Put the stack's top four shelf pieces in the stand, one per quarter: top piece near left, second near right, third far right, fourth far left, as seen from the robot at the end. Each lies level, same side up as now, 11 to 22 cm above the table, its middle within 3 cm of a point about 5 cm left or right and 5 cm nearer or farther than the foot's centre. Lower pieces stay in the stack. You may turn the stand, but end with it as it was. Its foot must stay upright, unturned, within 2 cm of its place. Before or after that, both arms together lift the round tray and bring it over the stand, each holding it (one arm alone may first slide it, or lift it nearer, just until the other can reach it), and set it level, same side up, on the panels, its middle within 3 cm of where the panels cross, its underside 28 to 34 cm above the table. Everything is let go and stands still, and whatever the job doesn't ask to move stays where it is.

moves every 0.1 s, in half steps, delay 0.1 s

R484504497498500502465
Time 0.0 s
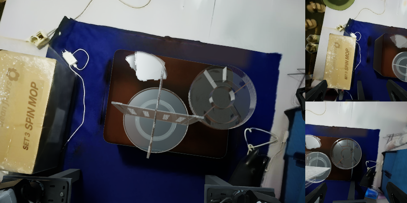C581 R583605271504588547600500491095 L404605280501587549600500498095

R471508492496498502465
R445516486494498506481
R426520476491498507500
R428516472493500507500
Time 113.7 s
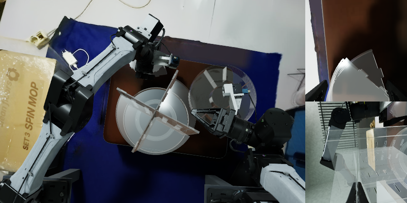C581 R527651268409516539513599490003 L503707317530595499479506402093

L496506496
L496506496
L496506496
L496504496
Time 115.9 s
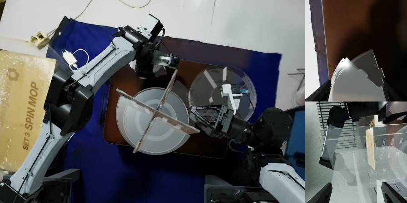C581 R527651267409517538513598488079 L503707317530596499479506402082

R504494502 L498504498
R504494504 L498504498
R502492502 L496474498
R502492502 L494444498
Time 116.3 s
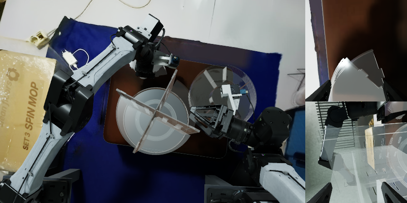C581 R527652267409517537513598487079 L503707317530596499479506402082

R502492504 L494424498
R504492504 L486396497
R502490504 L484370503
R502490504 L489360511506502494490
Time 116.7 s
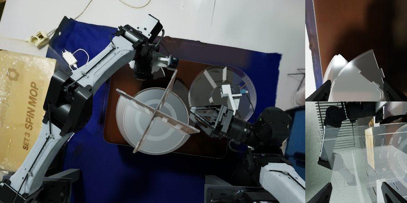C581 R527652267409517537513598487079 L501705314526596495479500402082

R515490509506506500500 L471360516505502490490
R531492517506512500500 L451374514503504488504
R533492517506514500500 L445398508499504490500
R544492522506518500500 L435410505497506490500
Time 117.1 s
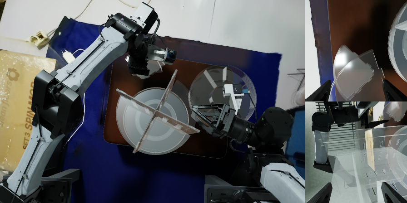C581 R529652268410517540513598487079 L497691315528596495479501402082

R554492522504522500500 L436416501495508490500
R560492525504524500500 L436418495493510489500
R555490520504522500500 L431412490493510487490
R549488516504520500500 L427408486493510485504
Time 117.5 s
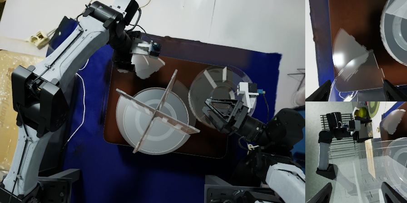C581 R538652273416517551511598486079 L486685316529595490479496402082

R547486516504520500500 L423406480493510485500
R533488511502514500500 L451420484497508488500
R518478501500508500472 L451422482497508488500
R508464495500506500472 L448422478495510488500
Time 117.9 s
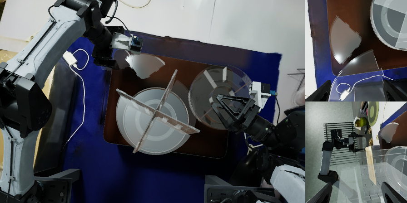C581 R544651275421517559510598486072 L474677316532594486478493403082

R508452495500506500485 L434416473493510487500
R510466499 L449422480495508490490
R507444491492504501500 L441406463497508488504
R500416480490504501500 L438392443497510484500
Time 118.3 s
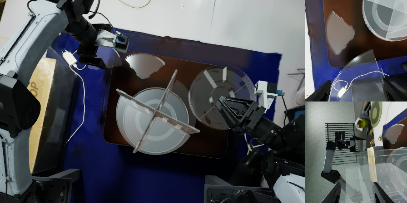C581 R544644274421516560511599489051 L465672314534592481476489403082

R494376469492504499500 L445372413500512480500
R491368461490504499500 L456360398506512478500
R478408454478496500500 L479366384512512477500
R464442449472488500500 L502380376514514475500
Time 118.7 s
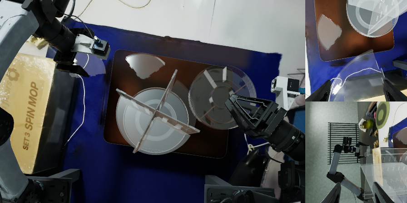C581 R543620270422514561513599495051 L456658302538590479473489404082

R450484448472480498500 L513400391514512477500
R446504448478476496500 L517416411516510479500
R446512450486474495500 L520426421516510479500
R465508465492482495500 L517446443511508483500
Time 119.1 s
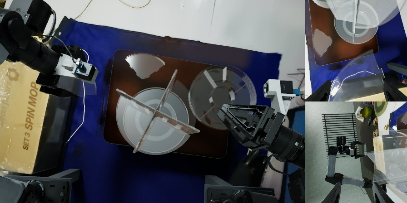C581 R535615263415520548515598486051 L455645285543588481468495405082

R462504469498482494500 L517444443511508483500
R456504470502478494500 L517440437511508483500
R447506464502472494500 L516436419511508483500
R464504477504482496500 L513440437511506485500
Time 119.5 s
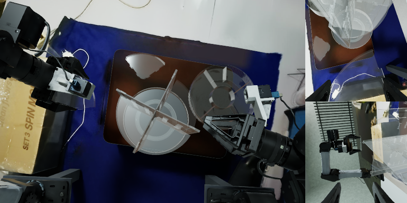C581 R527617257409523535518597484051 L456640276547587483466501406082

R464504477504482494500 L519442433511506485500
R458504475504478494500 L526446430507504487500
R446508468504472494500 L531446414505506486500
R464502479506482496500 L525450436505502486500
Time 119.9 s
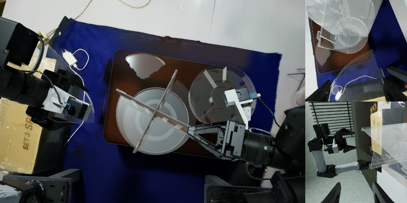C581 R519619252406525521522596486051 L459633267550586486462507408082

R465500481508482497500 L535456441503502488500
R459498481508480497500 L547464440501502490500
R448502474508474497500 L562464429503504490500
R463496483510482497500 L544466449505500490500
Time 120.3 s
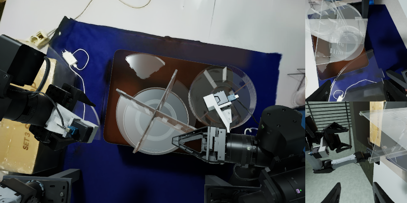C581 R512621246404527507526596487051 L465629257551585486458510410082

R476492494512490499500 L547468462507496493500
R482488499512494501500 L557478470504494494500
R478490494510490501500 L573480466506498496490
R484490497508494501500 L556480478506496496504
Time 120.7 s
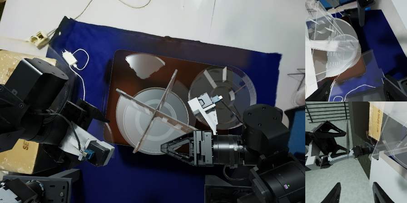C581 R507623243404528499528595490051 L474626248552584484456510411082

R492488503508498501500 L557480489506494496500
R498486506510500501500 L569478491508494495500
R497486508510502503500 L573476492510494495500
R498488506510502503500 L577472494511496493500
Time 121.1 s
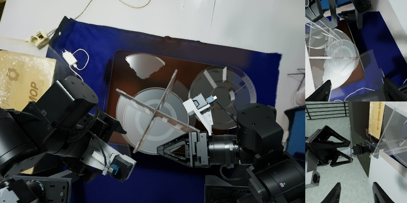C581 R505623243404529497529595491051 L483627243549585483454509412082

R498490506508502501500 L570470504509492491500
R500490504506502500500 L555472510509492491500
R500492504 L550474508509494491500
R500492504 L545472510509494491500
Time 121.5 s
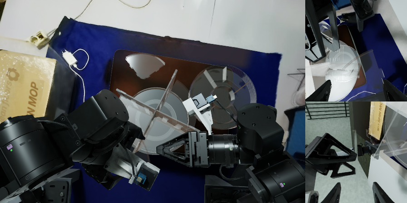C581 R505622243404528497529596492051 L492627240549586484454509411082

R500492504 L548470508509496489500
R500492502 L543472509509496489500
R500492504 L535472509509498489500
R500490502 L533472509509498489500
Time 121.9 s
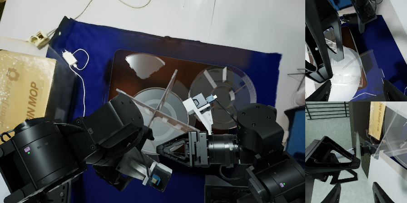C581 R505622243404529497529595492051 L497627240549586484455509411082

R500490502 L531470509509498489500
R500490502 L533472509507498489500
R500490502 L533472509507498489500
R500490502 L529472508507498491500
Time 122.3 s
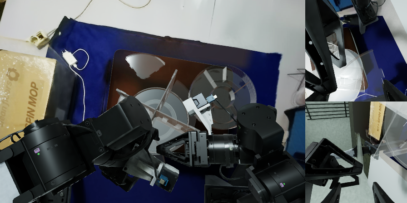C581 R505622243404529498529595492051 L500627240549586485456509411082

R500490502 L523472508509500491500
R500492500 L517470507509500489500
R500494500 L511472507507500491500
L511472507507500491500
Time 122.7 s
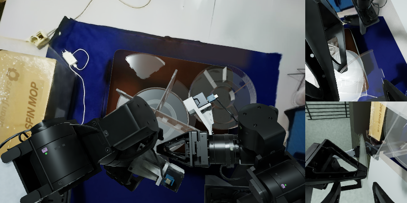C581 R505621244404528498529596493051 L501627240549586485456510411082

L511472507507500491500
L511474507507500491500
L511474507507500491500
L511474507507500491500
L511474507507500491500
L511474507507500491500
L511476507507500491500
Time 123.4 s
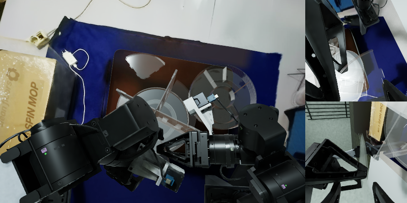C581 R505621244404528499528596494051 L502626240549586485456510411082

L509478507507500491500
L508484505505500492500
L506486502504500494500
L504486502504500494500
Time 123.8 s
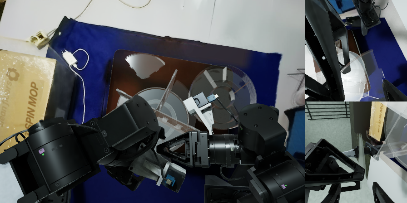C581 R505621244404528499528596494051 L502625241551585486456512411082

L504486502504500494500
L504486502504500494500
L504486502504500494500
L504486502504500494500
L504486502
L502488500
L500488500
L500488500
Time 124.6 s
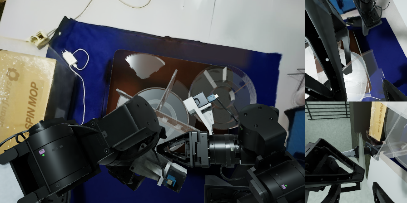C581 R505621244404528499528596494051 L503625241551585487456513411082

L498488500
L498488500
R500500500500500500460 L498488498
R500500500500500500460 L498488498
R500500500500500500469 L498488498
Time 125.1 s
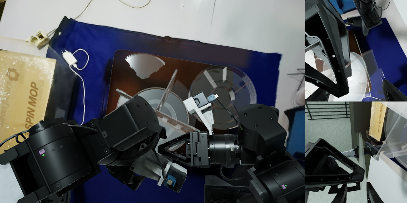C581 R505621244404529499529596494022 L503624241552585488456514411081

R498496498502498502489 L498496498
R498494498
R498494498
R498494498
R498494498 L500500498498500500514
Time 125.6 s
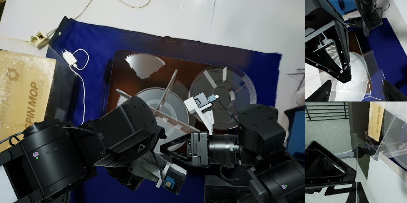C581 R505622244405530499530595493004 L503623241553584489457515411081

R498494498 L500500498498500500514
R498496498 L500500498498500500509
R500498496
R500500496
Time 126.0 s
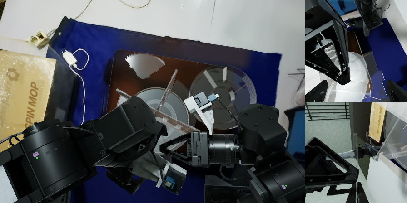C581 R505621244404529500529596495004 L503623241553584489457515411093

R500502496
R500502496 L490486499
R500502496 L482472503
R500502496 L474464504498494500471
R500502496 L469466506496488502471
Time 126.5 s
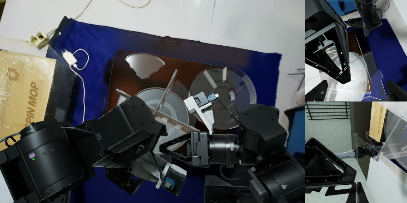C581 R505621244404528500528596495004 L503621241553584489457515411087

R513502507498502502498 L469484510494474504485
R524502520498508502498 L475498512492460503500
R543504540500516504498 L481506515492454503500
R558508555500522504498 L484518519492452503500
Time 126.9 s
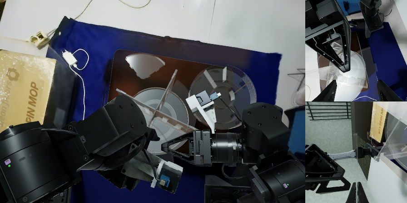C581 R507620246404527501527596495004 L500618242555583492467513406065

R558510551498520504498 L490518521494456504500
R558518551498520506498 L494518520496458504500
R558522551498518506498 L497514518498460502500
R562524555497520508498 L494514520498460502500
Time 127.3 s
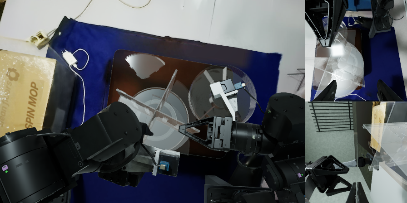C581 R517620256404524515523597493004 L499620243554584499486508401065

R543524538498514506498 L493510517500468502500
R543524536500514506498 L492512519500466502500
R549526540500516506498 L492514519498460502500
R551530542498516506498 L493516517498462502500
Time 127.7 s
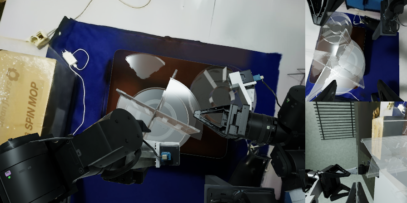C581 R525621264406521525519598492003 L499621245553584506502506400065

R543530536496514506498 L492516519498456502500
R532526525498510506498 L492516523498450502500
R519522512498506504498 L490518525498444502500
R512520505496504504498 L488518527496440502500
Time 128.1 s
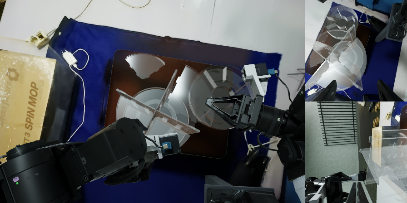C581 R531623270408518533517598492003 L499623246550585513521502402065

R506520498492502503498 L488530527496440502500
R504522496490502503498 L488542529498442502500
R504524496488502503498 L488566525500454502500
R504524496488502503498 L490580521502466502500
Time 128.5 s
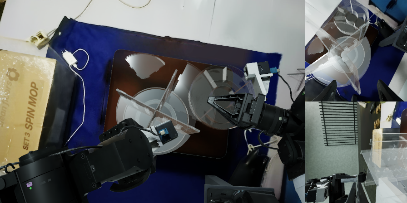C581 R532622271408517534516598494003 L499628247545587521545499411065

R504524496488502503498 L494578520504478500500
R504524496488502503498 L499562518508486497500
R504524496490502503498 L503530518508492495467
R504524496490502503498 L503510516510496495467
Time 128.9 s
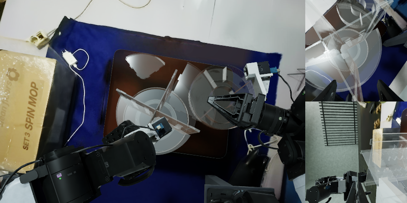C581 R532622271408517534516599494003 L497641248540589523554498416057

R504524496488502503498 L499494518508502495484
R504524496488502501498 L492494519508506497500
R504522496488502501498 L480498519506514500500
R504524496488502501498 L472504522504520504500
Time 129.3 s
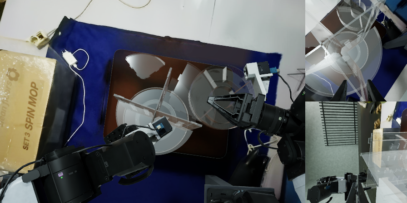C581 R532622271408517534516599494003 L498641249543587524552498415033

R506522496490502501498 L464508527504528506500
R506522496490502501498 L460510529503536508500
R504522496490502501498 L457510531503546510495
R504522496490502501498 L457512531501552510495
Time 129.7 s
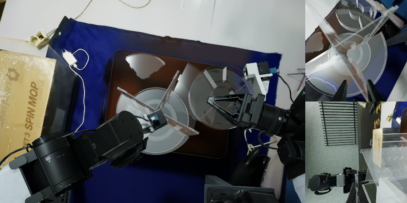C581 R532623271407517534516599494003 L495640254546587520543498410032

R506522496490502501498 L461510533501556512493
R506522496490502501498 L471508536501558510495
R506522496490502501498 L481510535501562510493
R506522498490502501498 L483512533499562510495
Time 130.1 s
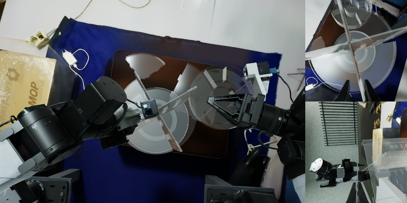C581 R532623271407517534516599494003 L490640261547588510522500402023

R504522498490502501498 L487512531499560510493
R504520496490502501498 L490512529497558510495
R502518496492502501498 L492512523497554510494
R502518496492502501498 L492512519497550510500
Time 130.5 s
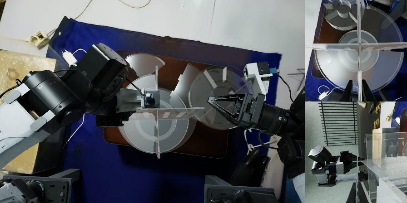C581 R532623271408517534516598493003 L490640269546589499497501400015

R502518496492502501498 L493514511495544510500
R502516496492502501498 L493514509495538510500
R502516496492502501498 L492514503493532507500
R502512498494502502498 L488516501493526507500
